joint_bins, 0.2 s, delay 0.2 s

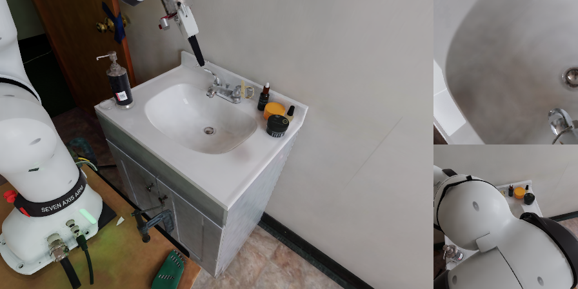R joints -8 7 24 -121 -38 113 -60, 532 22 171, -1 -53 -85, 64 65 -41, 3. Camera -39 -440 534, 58 38 -72, 59 -80 6

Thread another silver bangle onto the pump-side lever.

138 148 128 154 119 111 112 0
